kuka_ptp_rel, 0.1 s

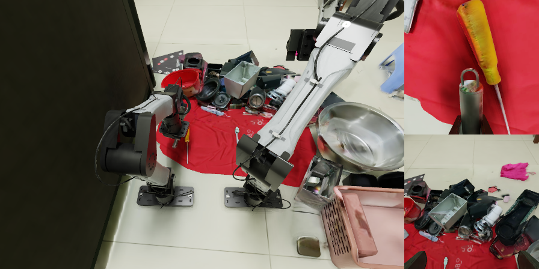R joints -40 69 105 -71 -35 -22, 262 -253 434, 88 0 -48, 0 -100 -1, 92. L joints -6 74 43 -50 0 7, 226 130 60, 16 -2 -99, -23 -97 -2, 18. Camera -251 0 730, 59 4 -81, 3 -100 -2

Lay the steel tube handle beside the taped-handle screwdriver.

L: GRIP(0.0)
